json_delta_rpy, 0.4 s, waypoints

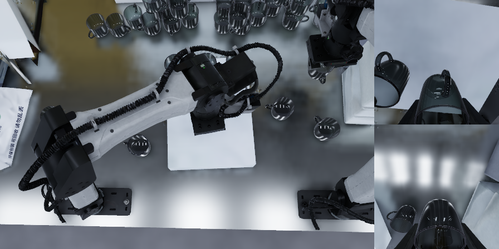R 326 -262 115, -2 0 -100, 9 -100 0, 52. L 193 15 118, 3 -2 -100, -98 -18 -2, 51. Camera -15 8 851, 25 7 -96, 2 -100 -7

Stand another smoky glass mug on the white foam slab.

{"right": {"position": {"x": -4.5, "y": -0.2, "z": 21.3}, "rotation": {"roll": 0.4, "pitch": -1.2, "yaw": 0.3}, "grip": 0.44}, "left": {"position": {"x": 0.3, "y": -2.4, "z": -20.1}, "rotation": {"roll": 1.0, "pitch": 1.5, "yaw": -1.0}, "grip": 0.43}}
